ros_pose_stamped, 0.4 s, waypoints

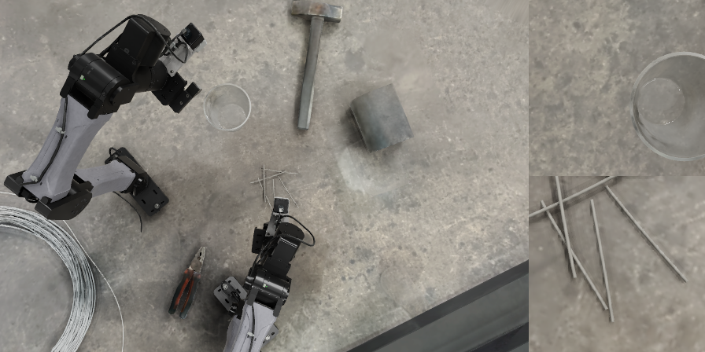R 216 -99 115, 35 31 -88, 66 -75 0, 16. L 274 273 313, 45 1 -89, 0 -100 0, 92. Camera 241 -27 1134, 3 4 -100, 76 -65 0
right_pose: {position: {x: 0.2160, y: -0.0992, z: 0.1146}, orientation: {x: -0.907, y: -0.344, z: -0.227, w: 0.086}}
right_gripper: {position: 0.0160}
left_pose: {position: {x: 0.2742, y: 0.2730, z: 0.3126}, orientation: {x: -0.972, y: -0.002, z: -0.234, w: 0.003}}
left_gripper: {position: 0.0920}

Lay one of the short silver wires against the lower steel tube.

right_pose: {position: {x: 0.2157, y: -0.0969, z: 0.1129}, orientation: {x: -0.863, y: -0.417, z: -0.253, w: 0.131}}
right_gripper: {position: 0.0162}
